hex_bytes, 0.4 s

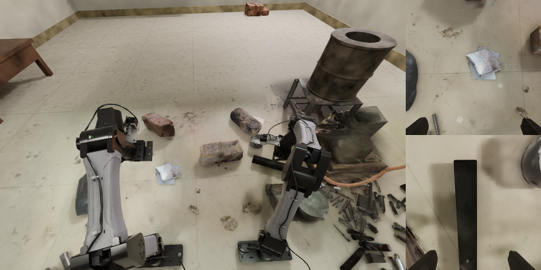R 353 718 495, -17 98 11, 37 -4 93, 71. L -250 510 360, 0 88 47, 100 0 2, 92. Camera 826, -2 75 66, 100 2 0

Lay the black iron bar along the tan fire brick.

7F97FC81C8078047F53C5800800800800800800000
